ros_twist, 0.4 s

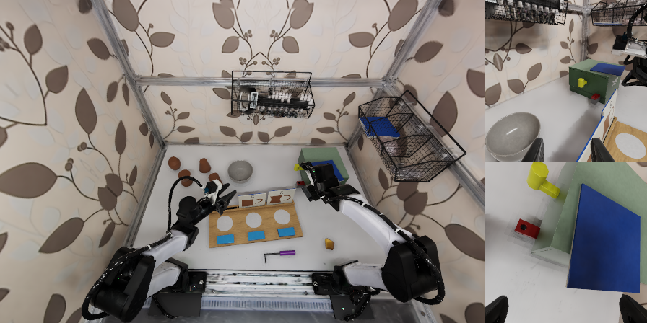R 353 -263 160, 66 -19 -73, 29 -83 48, 93. L 289 115 218, 67 -75 1, -75 -67 0, 38. Camera -124 55 898, 63 1 -77, 1 -100 -1

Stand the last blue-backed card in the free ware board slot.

right_twist: {linear: {x: 0.026, y: -0.009, z: 0.020}, angular: {x: -0.12, y: -0.28, z: 0.33}}
right_gripper: {position: 0.072}
left_twist: {linear: {x: 0.000, y: 0.000, z: 0.000}, angular: {x: 0.00, y: 0.00, z: 0.00}}
left_gripper: {position: 0.040}
